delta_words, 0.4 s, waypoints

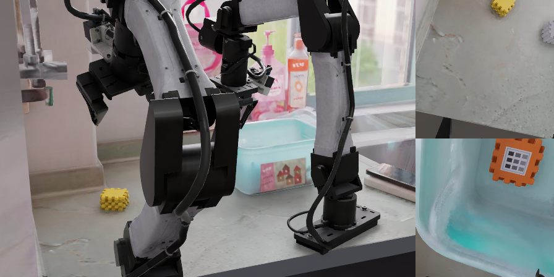R 51 401 1408, -5 99 16, 61 16 -78, 63. L -130 254 954, -20 79 58, 80 -20 56, 92. Camera 558, 0 30 95, 100 0 0

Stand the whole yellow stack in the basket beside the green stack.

R left 152 down 5 near 84 tipnear 5 ccw 28 tipright 2 open 28 L right 0 tipaway 0
